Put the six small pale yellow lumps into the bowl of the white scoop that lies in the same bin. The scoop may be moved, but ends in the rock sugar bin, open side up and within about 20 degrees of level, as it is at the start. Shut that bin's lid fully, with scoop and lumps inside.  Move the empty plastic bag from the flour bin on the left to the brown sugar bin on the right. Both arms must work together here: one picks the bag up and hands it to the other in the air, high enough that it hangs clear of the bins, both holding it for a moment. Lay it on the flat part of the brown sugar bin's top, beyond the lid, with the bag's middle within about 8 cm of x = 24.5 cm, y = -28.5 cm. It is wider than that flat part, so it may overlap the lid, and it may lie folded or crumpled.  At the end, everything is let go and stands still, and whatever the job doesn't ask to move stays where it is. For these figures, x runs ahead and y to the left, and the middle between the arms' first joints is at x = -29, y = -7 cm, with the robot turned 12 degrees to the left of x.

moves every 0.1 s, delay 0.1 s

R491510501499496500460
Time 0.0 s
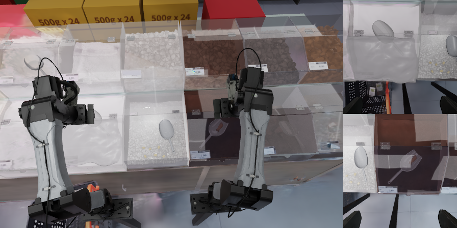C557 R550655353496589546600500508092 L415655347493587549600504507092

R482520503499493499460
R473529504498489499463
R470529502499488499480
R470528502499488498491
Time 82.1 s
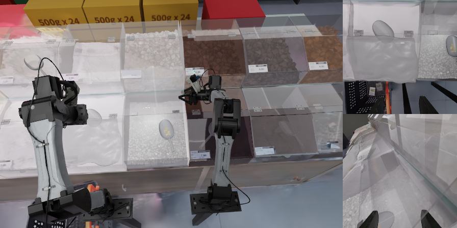C557 R508708415406528522530528591052 L415655347493587549600504507043

R496436491518496494500
R497436490518497494500
R497429487522495494500 L500503502499497499500
R496425482523495495500 L499506504499495498500
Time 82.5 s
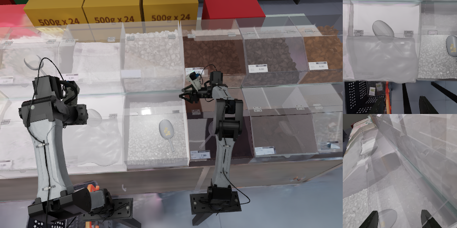C557 R509699411408533522530523593052 L415655347493587549600504507043

R496421479524494495500 L498509505498492498500
R496433482521495497500 L498509505498493498500
R495444475522494497500 L498514506497491497500
R496455466520494496500 L497517509496488496500
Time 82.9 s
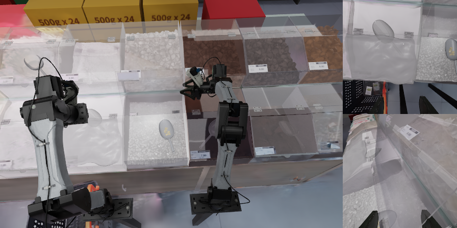C557 R509684407409534524527505596052 L414656348493587549599501513043

R496460455519494494500 L496521510495485495500
R496468465516495496500 L496517507495488497500
R496481463516495496500 L496517506495487497500
R497497458514495495500 L496517508496486497500
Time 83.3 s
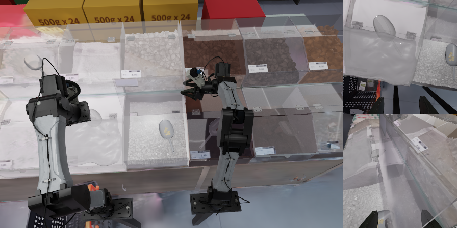C557 R509675397409534525523489597052 L414660351492589545597497524043

R498504451515495494500 L495520510495484496500
R499499464514496495500 L496518507496487497500
R501503466514497496500 L496518507496487497500
R502512464514497496500 L496518507496486496500
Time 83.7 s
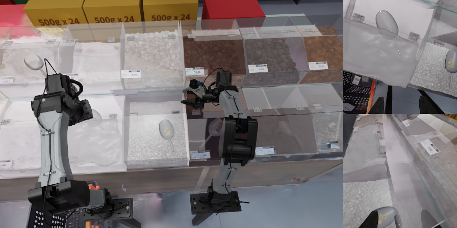C557 R508677385410535525518476596052 L413664354490590542593493536043

R503519457513497495500 L495520509495484496500
R502511467510497496500 L496518507495487497500
R503512470512497496500 L496518507495486497500
R504517468513498496500 L496518508496485497500
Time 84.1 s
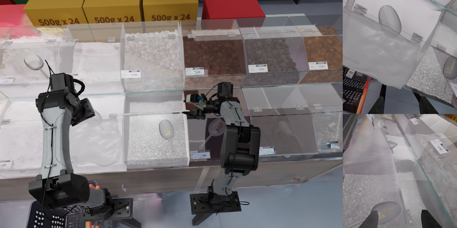C557 R510683375410535526514468594052 L412668357489592538587490548043

R505524462513497496500 L496521510495483496500
R504527464513497496500 L495524510495482495500
R503529468515497496500 L495525510495481495500
R502526471514497496500 L495523509495482496500
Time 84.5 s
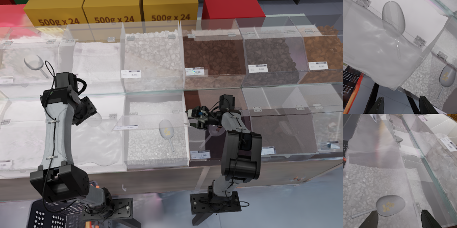C557 R512694365411536528510456589052 L411673360489594534578487561043

R500528474513497496500 L496523509494481496500
R499530477514497496500 L496524510494480495500
R498527480512497497500 L496521510495482496500
R498530482510497496500 L495520512496481496500
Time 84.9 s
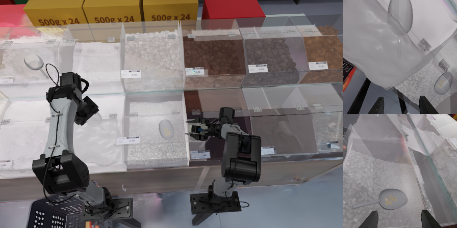C557 R513705359412536531506444582053 L410680363490596526565487575043

R497536483510497496500 L494520514496479496500
R497530485506498497500 L495515512497483497500
R497531485505498497500 L494515514498481497500
R496531486508498497500 L494515517499479496500
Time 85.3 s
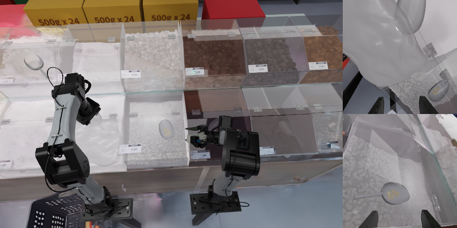C557 R513715357413537533501434575053 L409687366492598519551488585043

R497535485508498496500 L493519519497476495500
R498533485506498495500 L494523519496475494500
R501524486504500496500 L494524520496474494500
R504518486503502497500 L494526521497473493500
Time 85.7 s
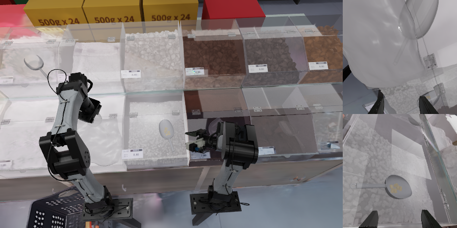C557 R514726356416539537496426567053 L407695371494599512530490595043

R507510487501503499500 L494530523498474493500
R508506488499504501500 L494534524498475493500
R504502489499503502500 L495527518498481494500
R503501489497503503500 L495525516499486496500
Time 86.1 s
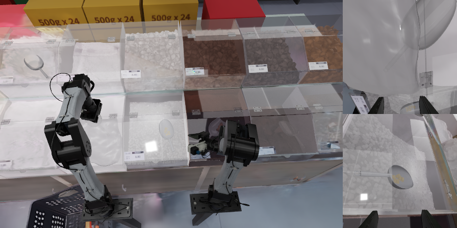C557 R518728356419539543497424565053 L405706377497600507508493599043

R505502490496505503500 L495523516500490497500
R507502491495506503500 L495523516500492498500
R504502490495505503500 L496519511499494498500
R504498491494505504500 L496515509500496498500
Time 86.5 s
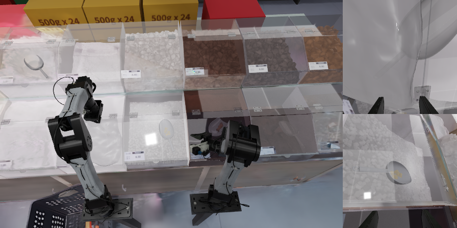C557 R521728356420539546501424565053 L405713380499600506500494600043

R504495491493506505500 L496512510501497499500
R504493491493506505500 L496513509
R503491491494505504500 L497514507
R502491491494505504500 L497513506
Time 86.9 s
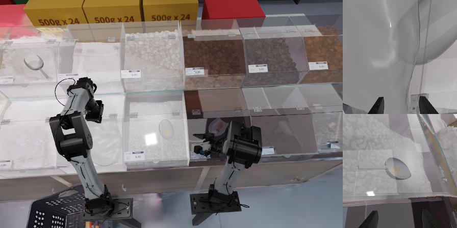C557 R524727356422539549507428569053 L404716383499600508499492600043

R502492492495505504500 L497512505
R502493492495505504500 L497513505
R501494491494505504500 L497513505
R499495491496503503500 L498511503
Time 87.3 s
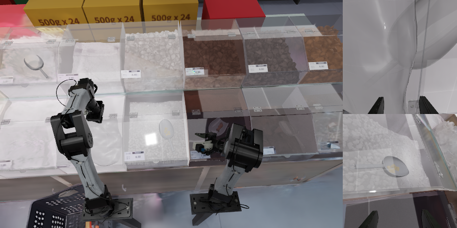C557 R525725356424539551511430571053 L404718384499600508499492600043

R498497491497502502500 L498508502
R497498491497501502500 L498506501
R497498491497501502500 L498506502
R497498492 L498506502
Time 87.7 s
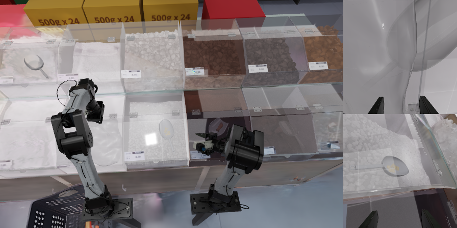C557 R526725356424540551513432572053 L404719384499600508499492600043

R497497493 L498506502
R497498494 L498504502
R498499496 L498501502
R499500498 L498500502
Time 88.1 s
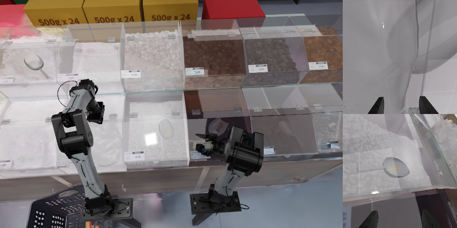C557 R525724355424539551514433573053 L404721384500600507498493600043

hold
hold
hold
hold
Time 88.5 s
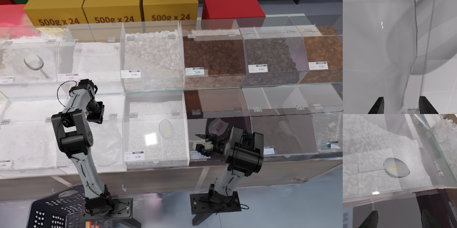C557 R525724354424539551514433573053 L403721384500600507498493600043

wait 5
R500500500501500500528 L500500500500500500460
R500500500501500500528 L500500499500500500460
R500500500500500500513 L500500500500500500483
L500500499500500500494
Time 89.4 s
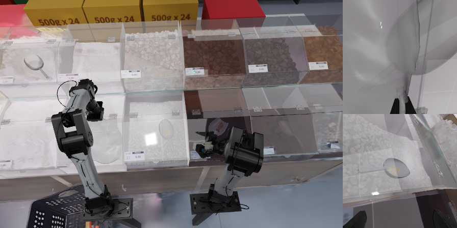C557 R525724354423539551514433573080 L403721385500600507498493600008

L500500499500500500494
L500500499500500500493
R503488499497502503500 L500487499
R506477497494503507500 L501475499
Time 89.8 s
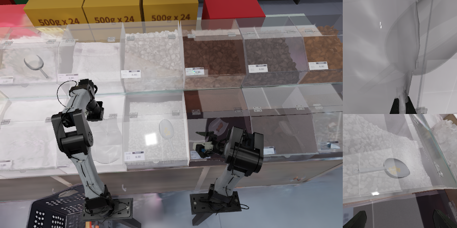C557 R525724353423540550516435575080 L403720385500600507497493600008

R508458498493505510500 L503458498502501500493
R509446501494505512500 L506448498505503500493
R504438501494506513500 L515439492511506499493
R499438499493506514500 L523429489517510498493
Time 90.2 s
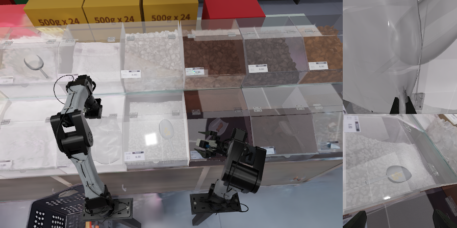C557 R526710350422537550528449581080 L404711383500600507498493600008

R491438495490506516500 L532425481521514497493
R488438494488507517500 L538434473520517496493
R485437493486507519500 L542444472518518495493
R482437491483507520500 L542448472518519495493
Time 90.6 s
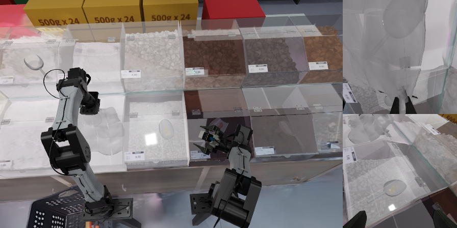C557 R523691346421529554541460582080 L412687378504596529509471595008

R480438489480507521500 L543450473518519495493
R480438489479507522500 L544449472518520495493
R482441490479507521500 L547452472517520495493
R484445491479508520500 L549455472516521494493
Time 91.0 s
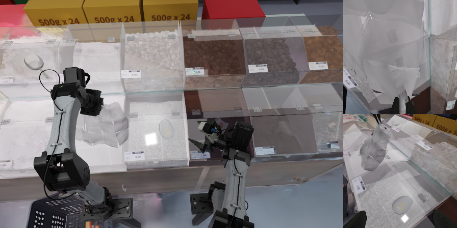C557 R517672341418522554550482584080 L424669372513588547522452585008

R491463497484507513500 L548463474514520494493
R497479502489506508500 L545469476512519494493
R502492506493505504500 L539476479509517495493
R502493505497504501500 L539478480508517495493
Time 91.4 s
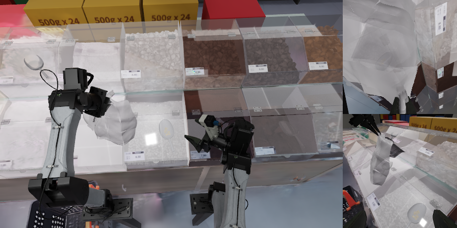C557 R514664339418519554555500583080 L437658367526579555533439572008

R501493505 L540478480508517495493
R501493505501502498500 L538478481508516495493
R501493504502502498500 L539475481509516494493
R501495503 L540473480510517494493
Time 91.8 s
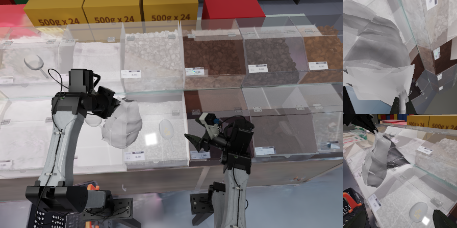C557 R515662340419520556557500582080 L449653363537575555539434564008

R500499502 L537474481509516495493
L536473481510516494493
L534472482510515495493
L533473482509514495493
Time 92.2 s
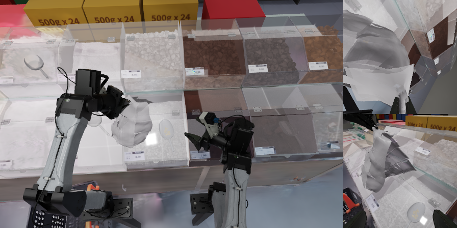C557 R515662340420520557558499582080 L460649361549570553544428554008

L527475483508512495493
L522478485508510496493
L518480486507509496493
L516480486507508496493
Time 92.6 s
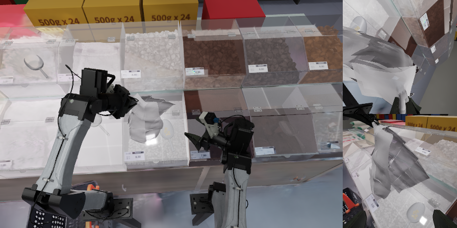C557 R515662340420520557558499582080 L467645359555566551547425547008

L514480486507507497493
L514481486506507497493
L513481486506507497493
L512482487506506497493
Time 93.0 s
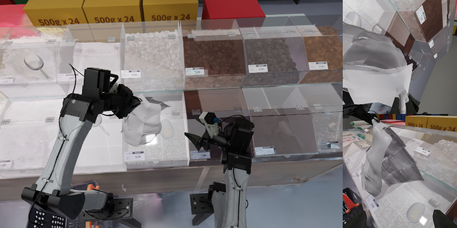C557 R515662340420520556557499582080 L470644358558565550547424544008

L512483488506506497493
L509484488505505497493
L506485489505504497493
L505486490504504497493
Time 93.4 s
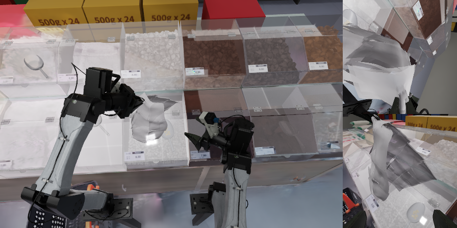C557 R515662340420520556557499582080 L472642357560563549548423541008

L505486489504504498493
L504487489504503498493
L504488490504503498493
L503490491503503499493
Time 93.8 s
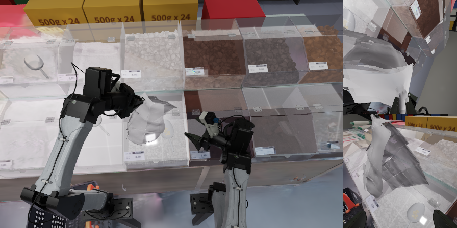C557 R515662340420520556557499582080 L473641356561562550547421539008

L502494494502502499493
L501498497
hold
hold
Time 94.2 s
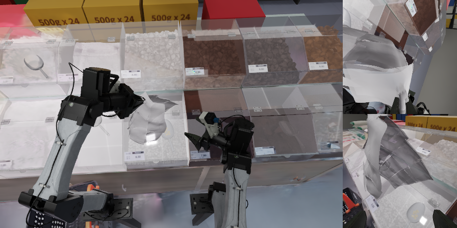C557 R515662340420520556557499582080 L473638355563560550547420537008

L500502500
L500502500
L500502500
L500502500
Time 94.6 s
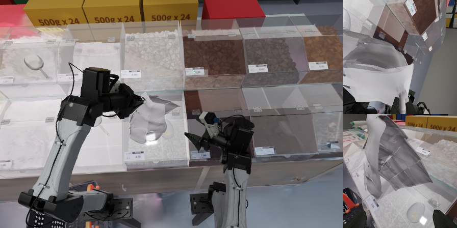C557 R515662340420520556557499582080 L473638355563560550547420536008

L500502500
hold
hold
L500502500
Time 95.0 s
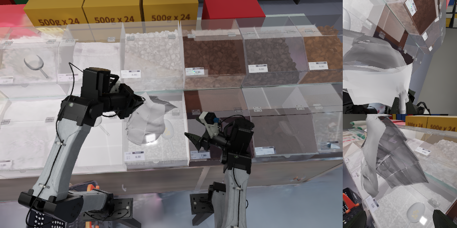C557 R515662340420520556557499582080 L473638355563560550547420536008

hold
L499502500
L499502501
L499502501
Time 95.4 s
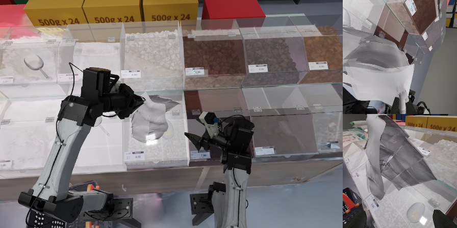C557 R515662340420520556557499582080 L474638354563560550547420536008

L499502501
L499502501
hold
hold
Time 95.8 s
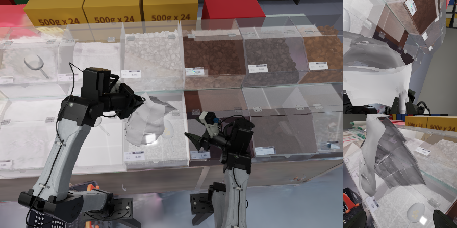C557 R515662340420520556557499582080 L474638354563560550547420536008

hold
hold
hold
hold
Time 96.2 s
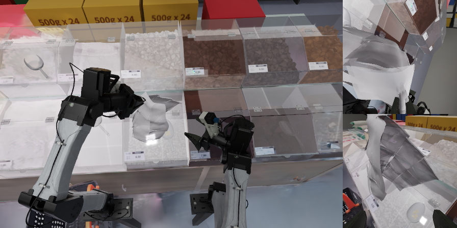C557 R515662340420520556557499582080 L474639354563560550547420537008

hold
hold
hold
hold
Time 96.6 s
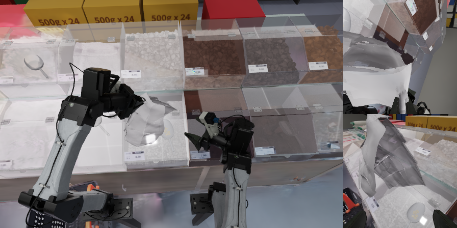C557 R515662340420520556557499582080 L474639354563560550547420537008

hold
hold
hold
hold
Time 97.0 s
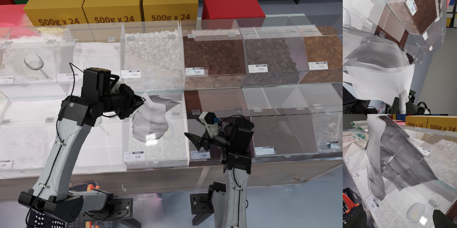C557 R515662340420520556557499582080 L474639354563560550547420537008

hold
hold
hold
hold
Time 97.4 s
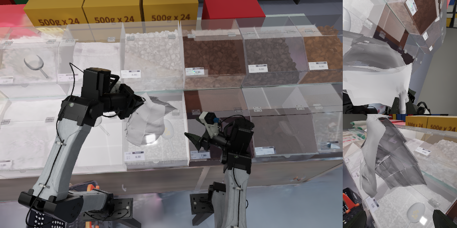C557 R515662340420520556557499582080 L474639354563560550547420537008

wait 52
R489499499501495502500
R478499499502491505500
R466503499500487508500
R461512500494487510500
R466516502490490509500
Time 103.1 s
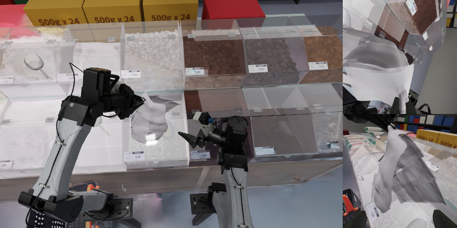C557 R503657339410508542541488590080 L474639354563560550547420537008

R468517508488495507500
R470516511490499505500
R473515513491501503500
R485515513492504502500
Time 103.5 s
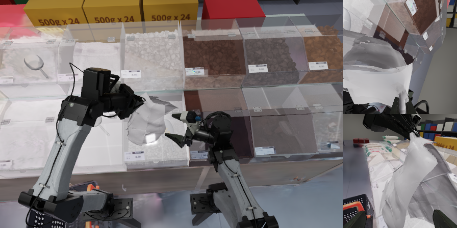C557 R491658339405504531531494595080 L474639354563560550547420537008

R489513514493506501500
R490512513495506500500
R490510511496505500500
R492508511497505500500
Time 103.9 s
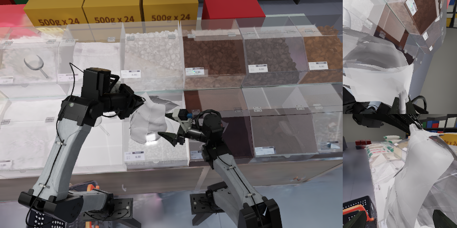C557 R486660341405505531531498595080 L474639354563560550547420537008

R494506510497505500500
R495504510498505500500
R495502509499505500500
R495500509499505500500
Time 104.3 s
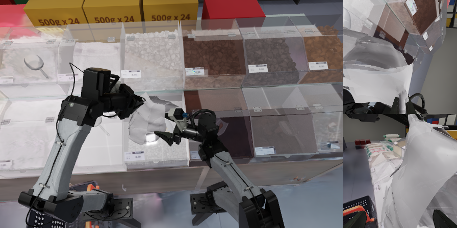C557 R483662343405507531531500595080 L474639354563560550547420537008

R495498509500504500500
R498496508501504501500
R500495507501504501500
R502495506501504501500
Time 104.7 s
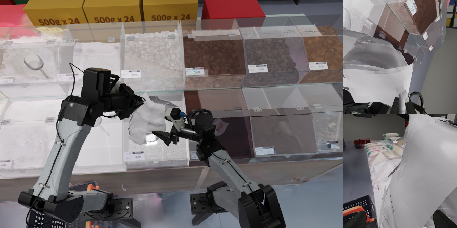C557 R481663344405507532532500595080 L474639354563560550547420537008

R502496505500504501500
R502496505500504501500
R502496505500503500500
R501496504
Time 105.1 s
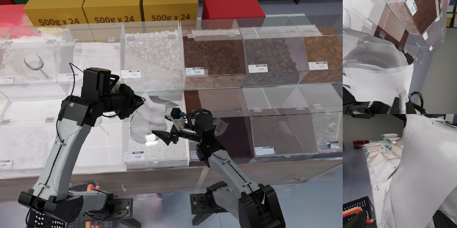C557 R482663344406507533533500594080 L474639354563560550547420537008

R501496503
hold
hold
hold
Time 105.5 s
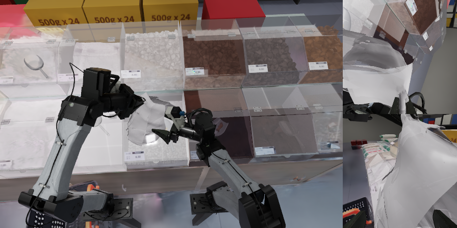C557 R482662345406507535535500594080 L474639354563560550547420537008

hold
hold
hold
hold
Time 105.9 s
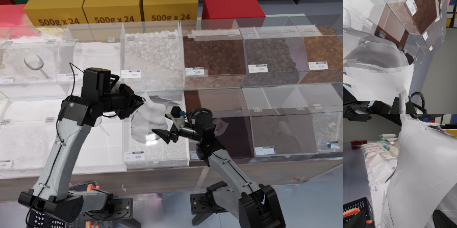C557 R482662345406507535535500594080 L474639354563560550547420537008

hold
hold
hold
hold
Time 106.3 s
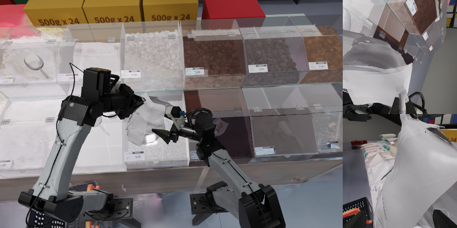C557 R482662345406507535535500594080 L474639354563560550547420537008

hold
hold
hold
hold
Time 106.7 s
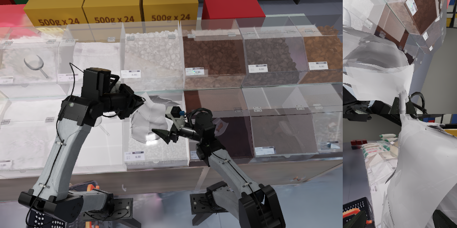C557 R482662345406507535535500594080 L474639354563560550547420537008

hold
hold
hold
hold
